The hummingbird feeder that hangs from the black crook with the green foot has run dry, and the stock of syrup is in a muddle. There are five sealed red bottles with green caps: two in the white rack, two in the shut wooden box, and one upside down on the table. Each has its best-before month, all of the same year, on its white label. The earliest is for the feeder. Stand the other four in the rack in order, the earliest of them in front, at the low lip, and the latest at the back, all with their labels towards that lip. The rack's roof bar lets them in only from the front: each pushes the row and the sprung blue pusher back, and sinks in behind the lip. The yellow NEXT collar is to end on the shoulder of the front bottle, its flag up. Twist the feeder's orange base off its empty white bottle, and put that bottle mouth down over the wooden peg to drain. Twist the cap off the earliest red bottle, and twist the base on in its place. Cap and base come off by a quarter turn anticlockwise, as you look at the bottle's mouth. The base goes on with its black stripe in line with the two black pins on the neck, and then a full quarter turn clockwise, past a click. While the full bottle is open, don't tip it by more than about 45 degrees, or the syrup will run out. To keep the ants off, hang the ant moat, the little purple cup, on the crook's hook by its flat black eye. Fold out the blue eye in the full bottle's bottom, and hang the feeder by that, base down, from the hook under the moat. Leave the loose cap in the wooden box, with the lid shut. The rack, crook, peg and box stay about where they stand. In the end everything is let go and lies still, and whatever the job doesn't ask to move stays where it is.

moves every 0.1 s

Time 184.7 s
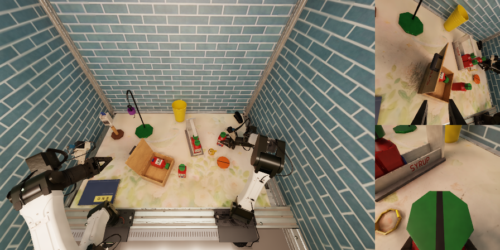C551 R558687373422545544550503586046 L413635311542556571581441498026

R493507502504498504490
R493507501501498504490
R493507499500498503490
R498504501500499502490
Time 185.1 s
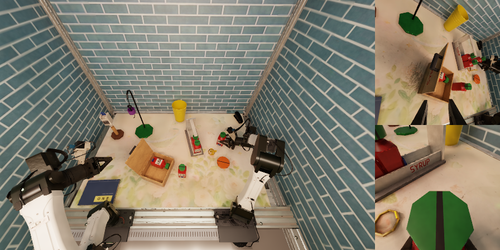C551 R558688373421543544550502587046 L413635311542556571581441498026

R502502503500500501490
R502501503
R502501504
R500501504
R500501504
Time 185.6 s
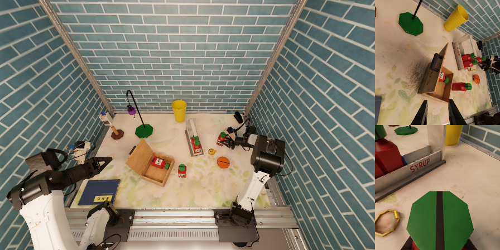C551 R558688373421543544550502587046 L413635311542556571581441498026

R500501504
R500501504
R500501503501500501523
R500502502500500501523
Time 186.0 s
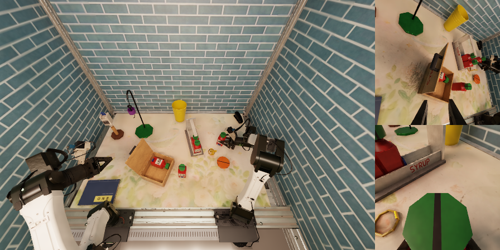C551 R558688373421542544550503587051 L413635311542556571581441498026

R500501502501500500516
R500497502
R500494502
R500494502
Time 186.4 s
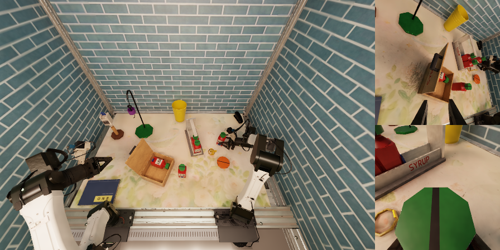C551 R558689373421543544550503587067 L413635311542556571581441498026

R500495501
R500495501
R500495500
R499496500
R500496500
R500496500
R500496500
R499496500
R499496500
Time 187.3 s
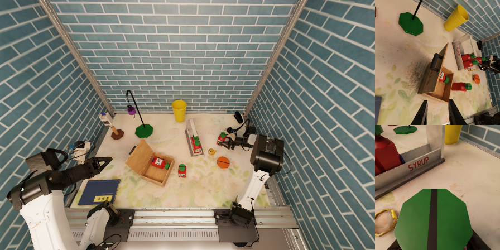C551 R558689374421543544550502587067 L413635311542556571581441498026

R499497500
hold
hold
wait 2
R514486489499500502500
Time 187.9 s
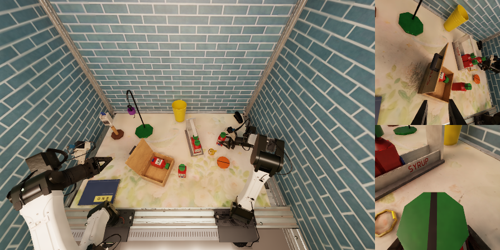C551 R558688374421542544550502587067 L413635311542556571581441498026

R528472478499499502500
R534466474499502502500
R531467475499505500500
R508471481497511500500
